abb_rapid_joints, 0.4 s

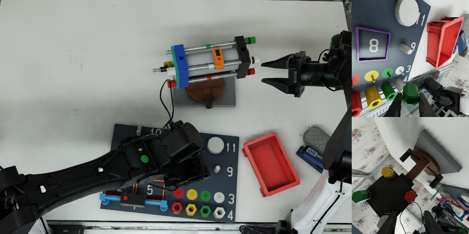R joints -15 118 88 -61 -64 42, 409 -259 146, 25 88 -42, -72 -12 -68, 35. L joints -62 97 66 -25 18 -79, 151 -92 113, -1 -61 -80, 20 -78 59, 20. Camera -23 -23 990, 34 0 -94, 1 -100 1
T_ROB_R: MoveAbsJ [-14.9,117.9,88.1,-60.8,-64.4,42.1], vmax, fine, tool0;
T_ROB_R: g_MoveTo 35.0;
T_ROB_L: MoveAbsJ [-61.7,97.3,65.5,-25.1,17.7,-78.9], vmax, fine, tool0;
T_ROB_L: g_MoveTo 20.3;

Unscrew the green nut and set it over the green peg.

T_ROB_R: g_MoveTo 35.6;
T_ROB_L: MoveAbsJ [-69.1,111.0,83.5,-48.3,8.5,-79.6], vmax, fine, tool0;
T_ROB_L: g_MoveTo 0.0;
